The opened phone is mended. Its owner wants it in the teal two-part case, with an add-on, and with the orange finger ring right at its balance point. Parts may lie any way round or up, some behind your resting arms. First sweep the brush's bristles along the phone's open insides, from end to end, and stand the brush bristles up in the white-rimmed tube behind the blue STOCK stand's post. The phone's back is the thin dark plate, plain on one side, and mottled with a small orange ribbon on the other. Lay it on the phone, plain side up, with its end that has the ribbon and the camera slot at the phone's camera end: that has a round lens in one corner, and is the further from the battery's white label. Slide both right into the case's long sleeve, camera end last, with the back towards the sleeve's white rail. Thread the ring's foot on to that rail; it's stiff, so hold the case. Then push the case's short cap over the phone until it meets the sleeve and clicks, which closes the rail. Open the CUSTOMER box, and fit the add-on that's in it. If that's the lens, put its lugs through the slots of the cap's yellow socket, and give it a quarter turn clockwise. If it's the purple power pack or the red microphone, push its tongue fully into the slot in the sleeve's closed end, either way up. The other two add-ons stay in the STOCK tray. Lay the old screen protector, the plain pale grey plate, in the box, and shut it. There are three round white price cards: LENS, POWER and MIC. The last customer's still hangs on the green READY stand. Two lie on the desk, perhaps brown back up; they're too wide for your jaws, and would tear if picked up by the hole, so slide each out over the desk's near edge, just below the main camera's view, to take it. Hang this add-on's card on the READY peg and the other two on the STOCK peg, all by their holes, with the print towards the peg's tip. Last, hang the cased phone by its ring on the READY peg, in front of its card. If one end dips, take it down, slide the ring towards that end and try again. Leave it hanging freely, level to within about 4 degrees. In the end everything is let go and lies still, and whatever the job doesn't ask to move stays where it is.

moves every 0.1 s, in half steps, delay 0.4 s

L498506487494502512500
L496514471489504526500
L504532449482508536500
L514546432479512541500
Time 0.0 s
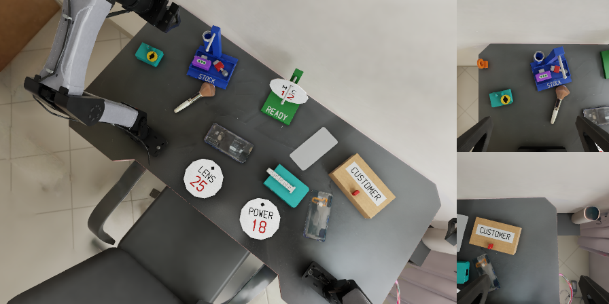C579 R631663236530588537578500438092 L458665375529589535579499438092

L525560424485512536494
L533576425490510530494
L529604428489506528481
L527610440493502520484
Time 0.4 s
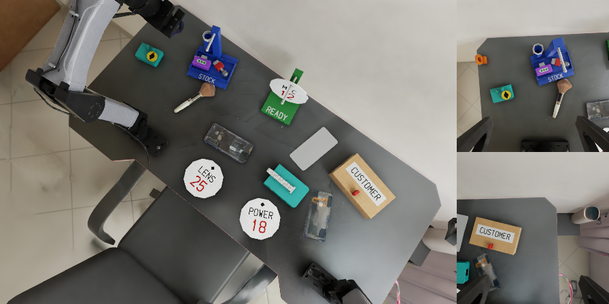C579 R631663236530588537578500438092 L461668370520594529574505433092

L525616456495500516479
L526620465498500514487
L523612478498500511485
L521608482499500508492
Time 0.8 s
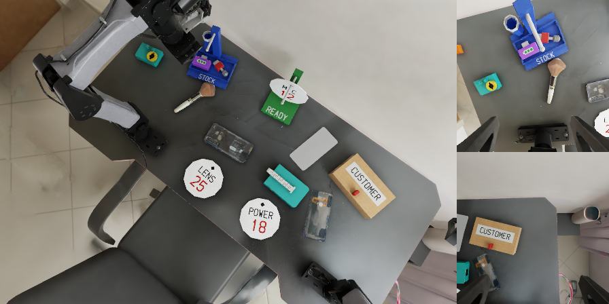C579 R631663236530588537578500438092 L468686357504598517565510424071

L519602488499500508490
L514596489499500508494
L513586490500500507492
L508580491499500506494
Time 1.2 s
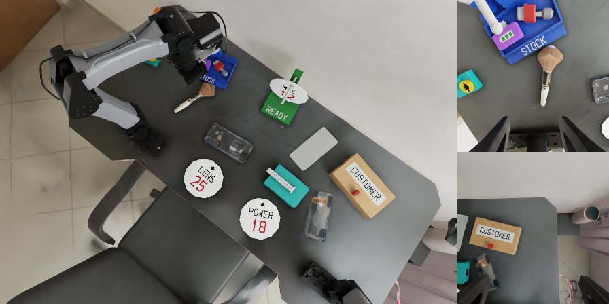C579 R631663236530588537578500438092 L470703351496599513561513422053

L504566492499500506500
L501556494
L495546494499500506500
L490540493498500507500
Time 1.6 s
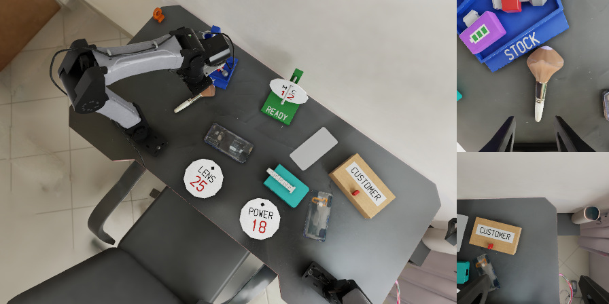C579 R631663236530588537578500438092 L472719348492599511560513421042

L490522493496500505500
L491508494
L492502493
L490502493
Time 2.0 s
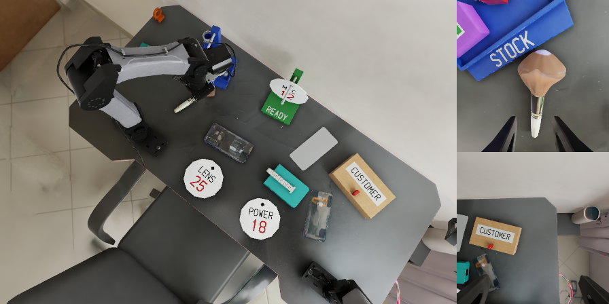C579 R631663236530588537578500438092 L472727347491599510559514421040

L490500493
L490502493
L490502493
L490502493
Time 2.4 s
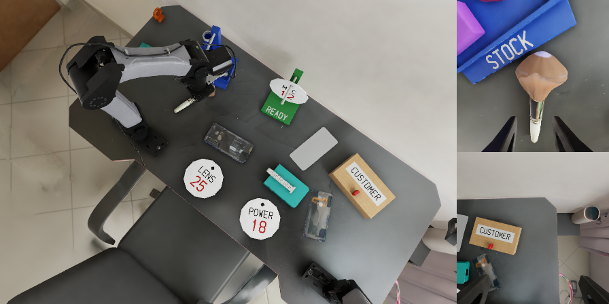C579 R631663236530588537578500438092 L472729348490599510559514421040

L490502493
L490500493
L491500494
L491500494
L491500494
L492500496
L496502498
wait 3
L504516502500504497500
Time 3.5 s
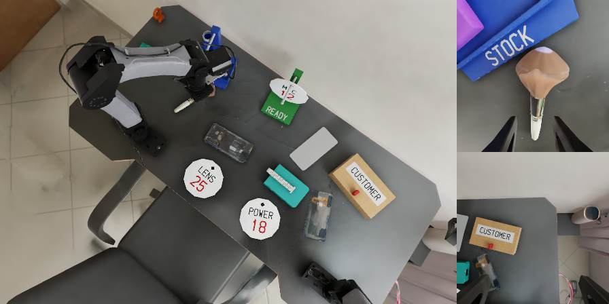C579 R631663236530588537578500438092 L471729347489599509559514421040

L508530504502506496500
L508540504501506494500
L517540510504508492500
L520534510504506489500
L520528510503504490500
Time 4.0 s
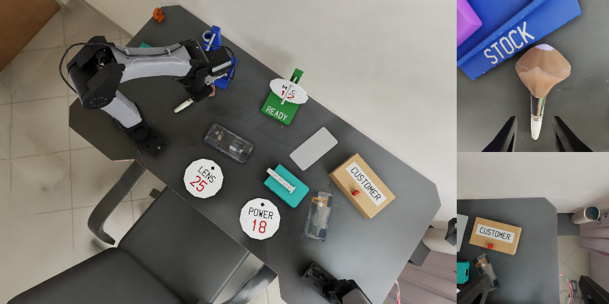C579 R631663236530588537578500438092 L470730346487599508559514421040

L523518510504502489500
L524510512504500489500
L524504512504500489500
L521502512506500491500
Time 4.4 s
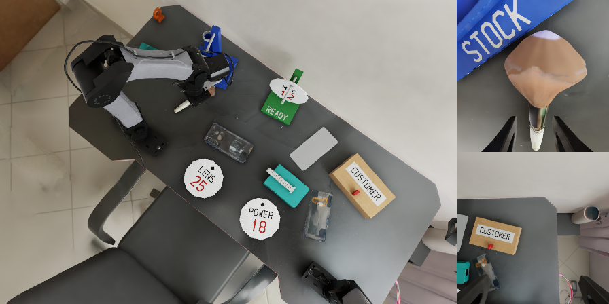C579 R631663236530588537578500438092 L468736345485599507557515419040

L520502510504500492500
L520502510504500492500
L517500510504500492500
L515500506502500493500
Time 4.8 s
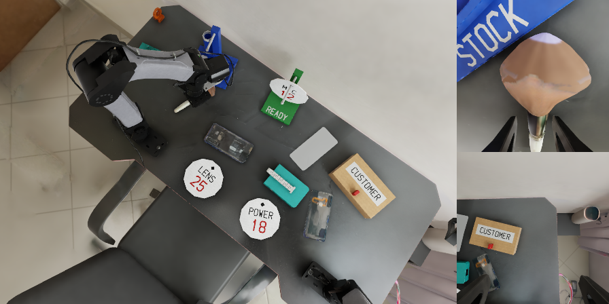C579 R631663236530588537578500438092 L468737345485599507557515419040

L508498504
L504498502
hold
hold
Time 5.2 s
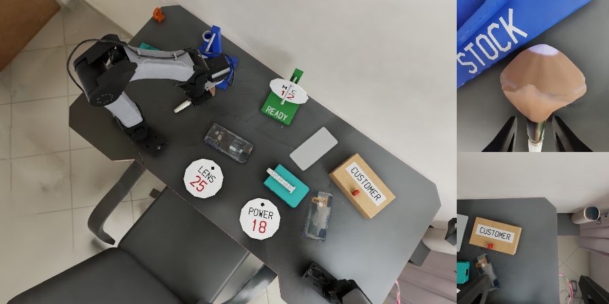C579 R631663236530588537578500438092 L470738346488599509558514419040

hold
L500498500500500500465
L502498499500500500465
L502498499500500500484
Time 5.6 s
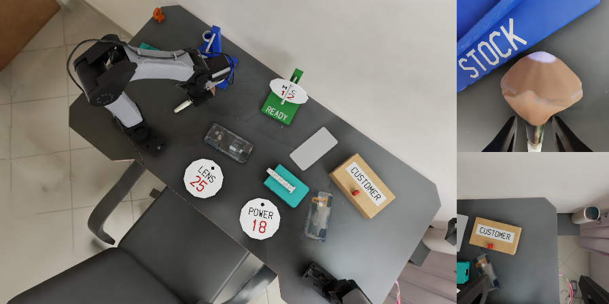C579 R631663236530588537578500438092 L471738347489599509558514420040

L500498500500500500487
L500498500500500500487
L500498500500500500487
hold
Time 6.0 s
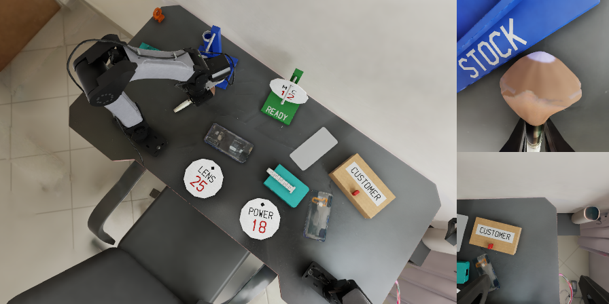C579 R631663236530588537578500438092 L471738347489599509558514420019

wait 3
L494462495498500501490
L487426490495500504490
L485408464487490502490
L484408439478480501490
L472424393466462508490
L466432358457448513490
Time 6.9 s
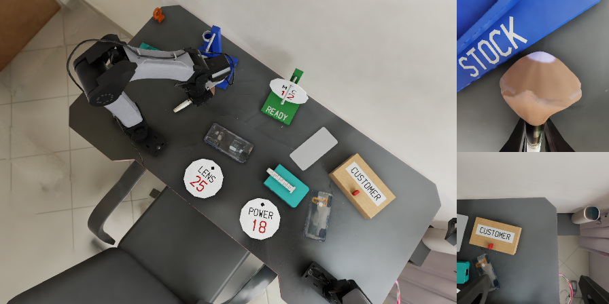C579 R631663236530588537578500438092 L470736346488599509558514420019

L480434340452436513490
L497434337450428513490
L531452342447418513490
L558468344444412512490
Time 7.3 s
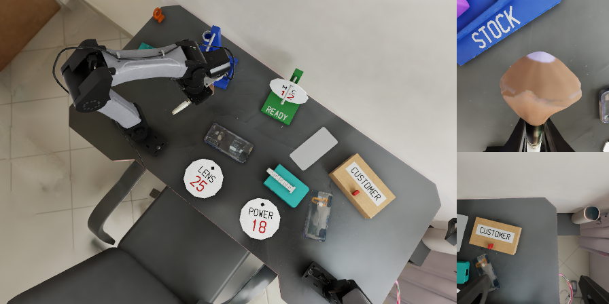C579 R631663236530588537578500438092 L471724339490600500565506424019

L564494369446412518490
L570516394447412523490
L570530440456420518490
L564536469464430515490
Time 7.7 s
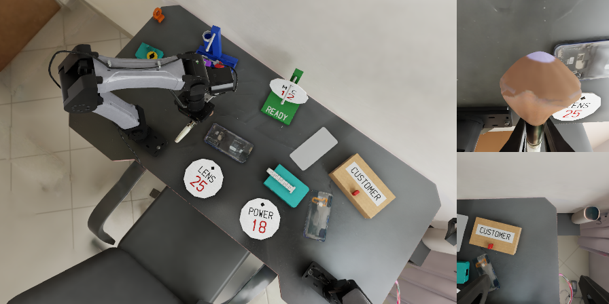C579 R631663236530588537578500438092 L474717313492596472586493450019

L542536486474450512490
L528536494483466510490
L508534494489482508490
L498534494493492508490
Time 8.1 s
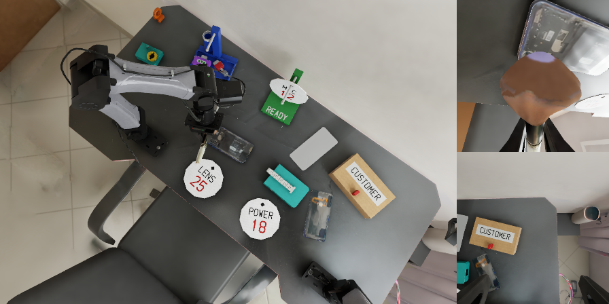C579 R631663236530588537578500438092 L482719302497588453598494483019

L494528495496498505490
L494522495499502506490
L495516496
L495514496
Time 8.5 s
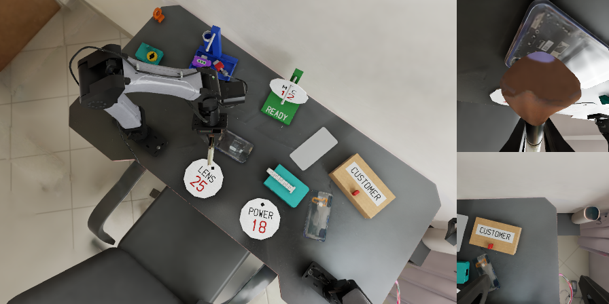C579 R631663236530588537578500438092 L485725301501585447600498498019

L494512499
L494512499
L494512499
L496510498
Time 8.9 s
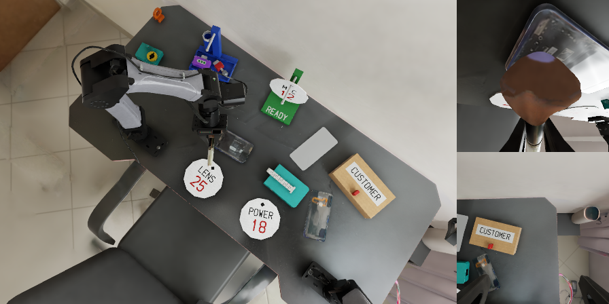C579 R631663236530588537578500438092 L485726301501585447600498498019

L496508498
L496504498
L496502498
hold
hold
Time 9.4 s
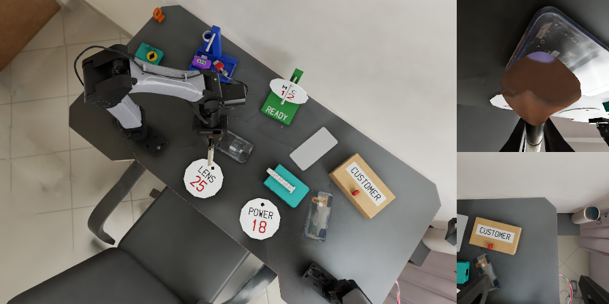C579 R631663236530588537578500438092 L485727301500585447600500498019

hold
hold
L499506498
L499516498
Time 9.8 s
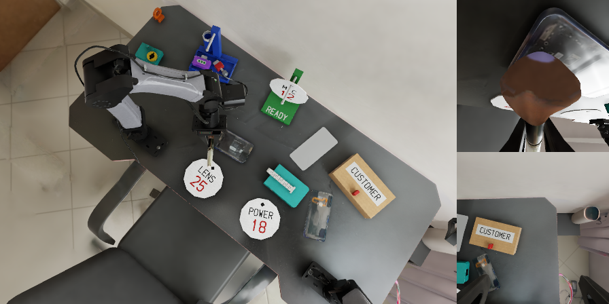C579 R631663236530588537578500438092 L484727301499585447600500498019

L499520498
L502518499
L512510493501502494490
L523504488501504492490
L542502476500504493490
L559498468500502493490
L577494462500500493490
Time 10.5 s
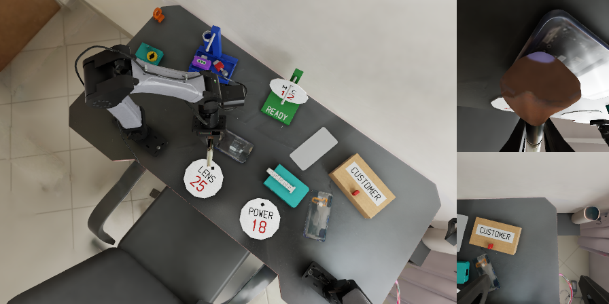C579 R631663236530588537578500438092 L484728301499585447600500499019

L587490459498498491490
L593492460498498491490
L591494459498496491490
L589496458497496492490
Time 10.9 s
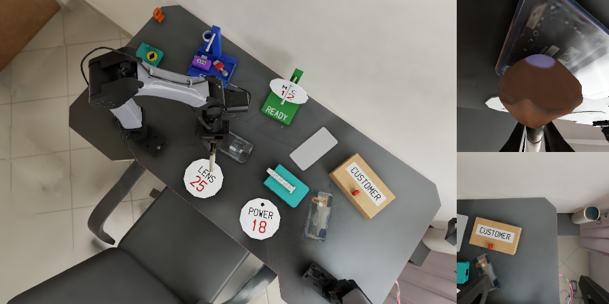C579 R631663236530588537578500438092 L488729296497585448600501495019

L587494457497496492490
L567496469497496492490
L563496470498496494490
L556498471499496498490
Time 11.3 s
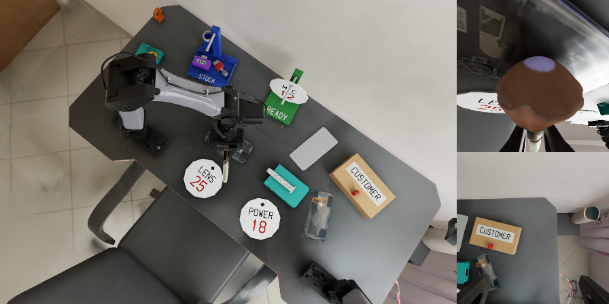C579 R631663236530588537578500438092 L498730291497585448600500495019

L554502472
L548500474
L541502481497496500490
L541504484
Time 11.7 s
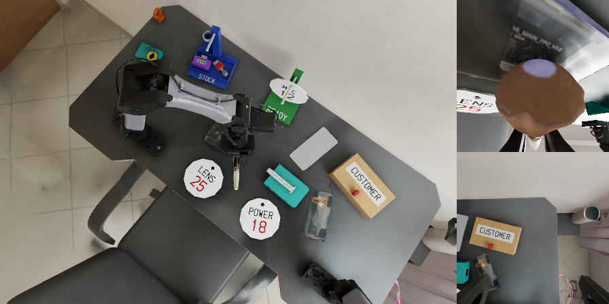C579 R631663236530588537578500438092 L507731285498585448600500496019

L538504484
L534502485
L532500486
L527502492498498497490
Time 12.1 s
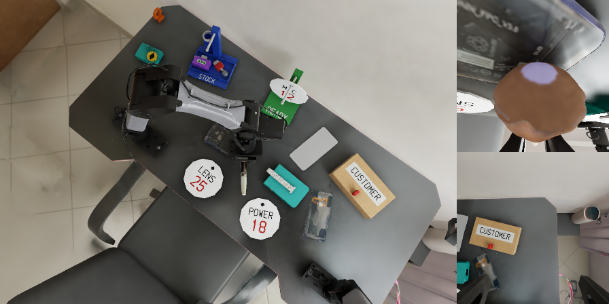C579 R631663236530588537578500438092 L512732282498585448600501497019

L523504500
L520504503
L520504503
L520502500
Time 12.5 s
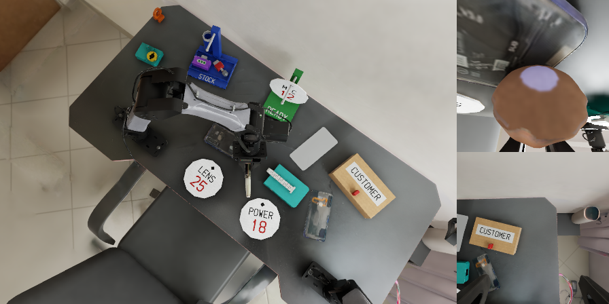C579 R631663236530588537578500438092 L514732281498585448600501498019

L520502500
L520502500
L500500500500500500490
L500500500
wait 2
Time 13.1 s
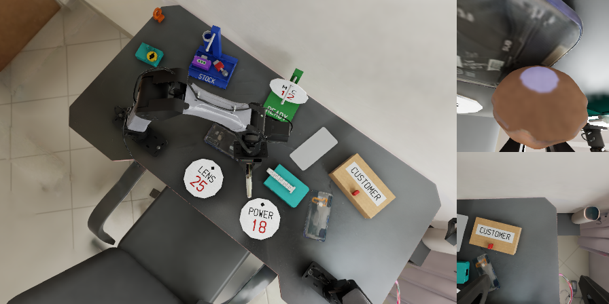C579 R631663236530588537578500438092 L515733281498585447600501498019

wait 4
L497468502
L492436503
L490424513508504494490
L481420522516506491490
L451422542526512488490
L432422556534518485490
L414412582540522477490
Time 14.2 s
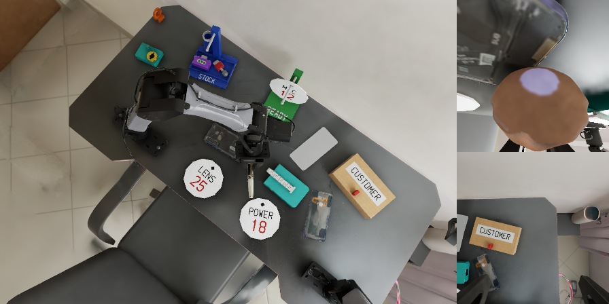C579 R631663236530588537578500438092 L516731281498585447600501498019

L398412604548526477490
L396412621551528474490
L399412629553532470490
L400420630553534470490
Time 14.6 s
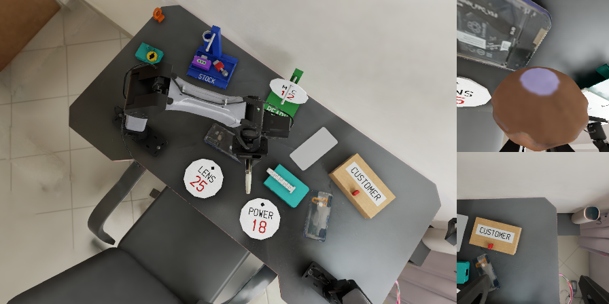C579 R631663236530588537578500438092 L512720286503590458599492490019

L402428629551536471490
L410434633551538471490
L416438634551538471490
L434438628549540465490
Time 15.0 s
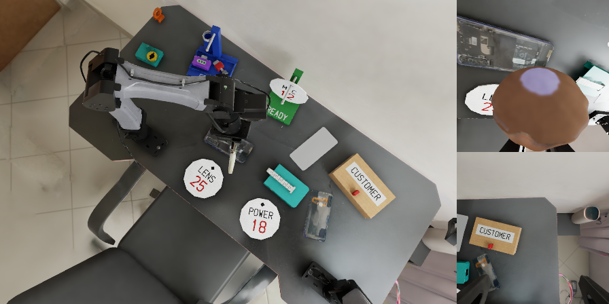C579 R631663236530588537578500438092 L500706302516596476594478475019

L449436621547544459490
L458440624550546457490
L462442626555550456490
L475442626558554454490
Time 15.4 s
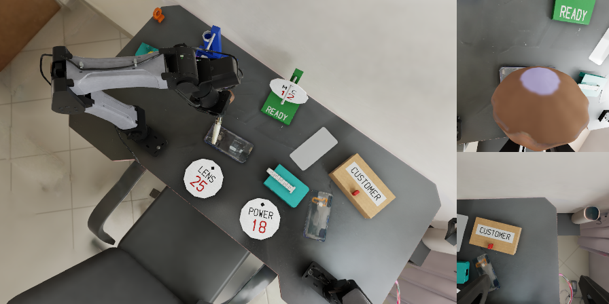C579 R631663236530588537578500438092 L492697320530595491586469459019

L486438628563556450490
L497446632566560448490
L504452638570560447490
L513458640576562448490
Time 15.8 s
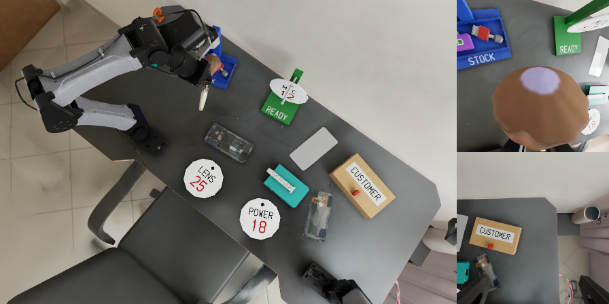C579 R631663236530588537578500438092 L482689346547588507573466440019

L520462643581562449490
L527466632584562449490
L530470623584558449490
L531482594573550457490
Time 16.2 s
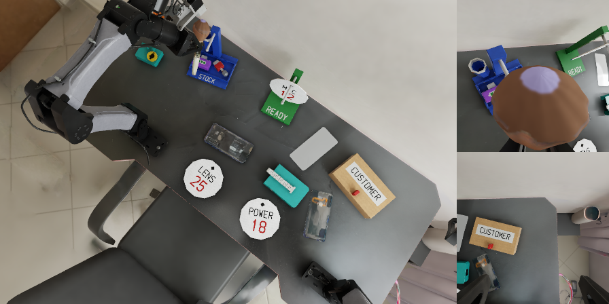C579 R631663236530588537578500438092 L477686370565574517554471421019

L529490571563540465490
L522494539548528474490
L513498518534518482490
L507502502520512487490
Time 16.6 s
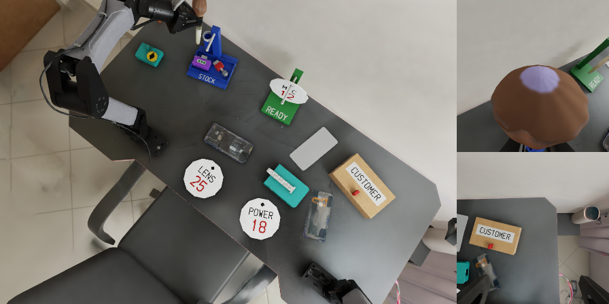C579 R631663236530588537578500438092 L479689391581555519531487406019

L506506495513508490490
L508498494507506492490
L511488492505506494490
L510480493507504492490
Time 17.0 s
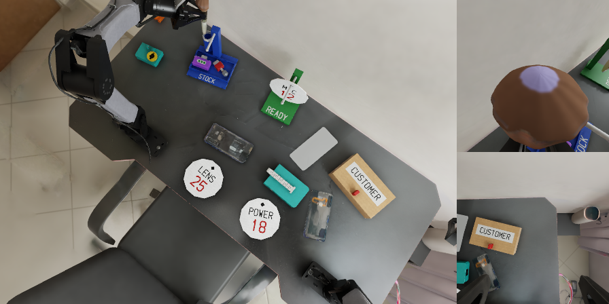C579 R631663236530588537578500438092 L481694396586547518521498402019

L508478494507504492490
L506478495507504492490
L506478495507504492490
L506478495507504492490
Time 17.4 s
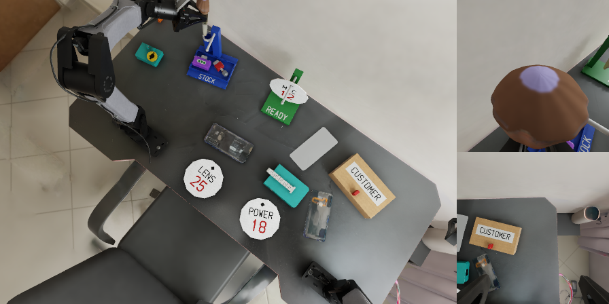C579 R631663236530588537578500438092 L481696396586547517521497402019

L506478495507504492490
L506478495507504492490
L505482494506502495490
L502486493
L500488493
L501488494
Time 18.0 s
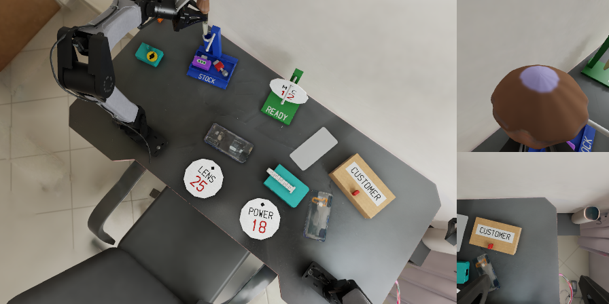C579 R631663236530588537578500438092 L482695396587546517520499402019

L502490496
L500496497
hold
hold
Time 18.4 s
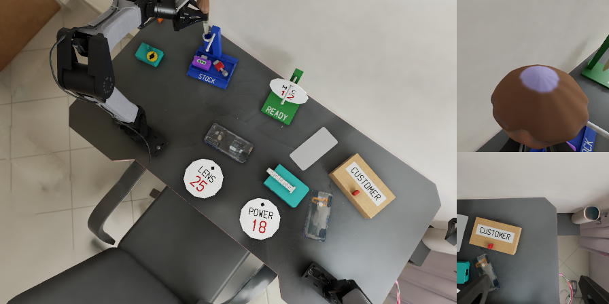C579 R631663236530588537578500438092 L482694396588544517520500402019

hold
L500512500499500498490
L501520502500498497490
L501534502
L502540506
L503544510
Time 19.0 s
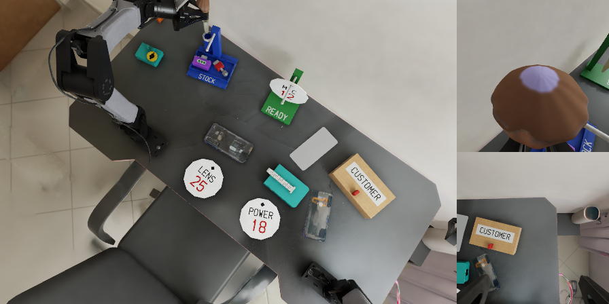C579 R631663236530588537578500438092 L482693396588544518519500402019

L504552512
L504562512
L503570510
L500574507496500501490
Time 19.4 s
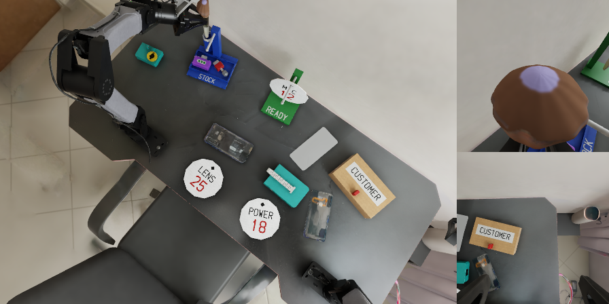C579 R631663236530588537578500438092 L482698394589543519520501402019

L501576504496502501490
L501556504
L502536506
L500518507
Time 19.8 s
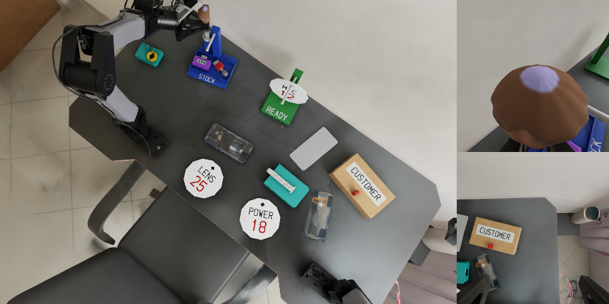C579 R631663236530588537578500438092 L482705395589543519520501402019

L501518504
L500520503
L500522503
L498520501
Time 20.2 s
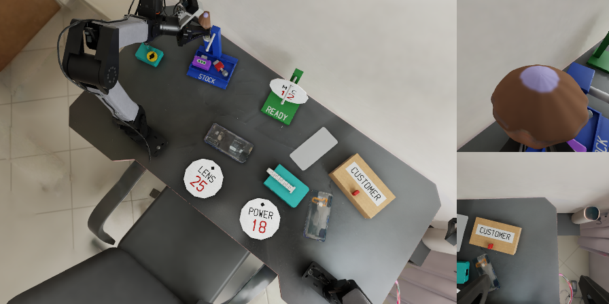C579 R631663236530588537578500438092 L482711394589543518520500402019

L498514501
L498504501
hold
hold
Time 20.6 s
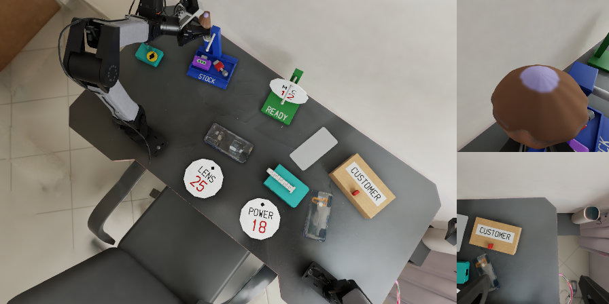C579 R631663236530588537578500438092 L482712395589543517520499402019

R478520494491496502500 L498500501503500500514
R453542488482492506500 L500500500501500502511
R434562495481488504500 L500500500501500502508
R426568501483486500500
